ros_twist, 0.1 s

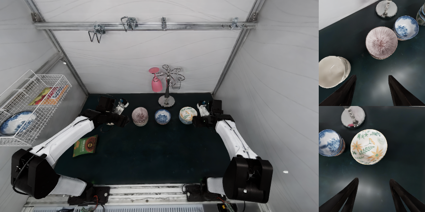R 360 -314 146, 53 14 -83, 16 -98 -6, 71. L 371 152 168, 50 -31 -80, -53 -85 0, 70. Camera -62 -61 798, 64 -1 -76, -1 -100 0

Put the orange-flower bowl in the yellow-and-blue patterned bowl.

right_twist: {linear: {x: -0.005, y: 0.004, z: -0.005}, angular: {x: 0.00, y: 0.00, z: 0.00}}
right_gripper: {position: 0.071}
left_twist: {linear: {x: 0.000, y: 0.000, z: -0.005}, angular: {x: 0.00, y: 0.00, z: 0.00}}
left_gripper: {position: 0.071}
